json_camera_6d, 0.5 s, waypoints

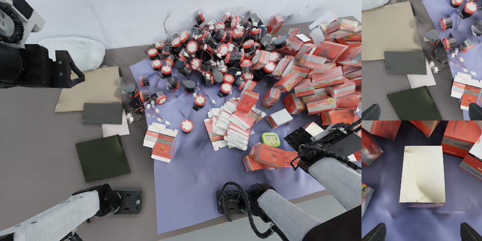R 470 82 522, 57 -11 81, 61 73 -32, 79. L -278 -99 313, 0 -9 100, 100 0 0, 94. Camera 561, 0 -41 -91
{"right": {"position": [0.470, 0.082, 0.522], "rotation": [0.556, -0.677, -0.482, 0.606, 0.727, -0.324], "gripper": 0.079}, "left": {"position": [-0.278, -0.099, 0.313], "rotation": [0.000, -0.996, -0.091, 1.000, 0.000, -0.001], "gripper": 0.094}}

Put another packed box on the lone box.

{"right": {"position": [0.479, 0.071, 0.512], "rotation": [0.522, -0.672, -0.525, 0.606, 0.725, -0.326], "gripper": 0.079}, "left": {"position": [-0.278, -0.099, 0.313], "rotation": [0.000, -0.996, -0.091, 1.000, 0.000, -0.001], "gripper": 0.094}}
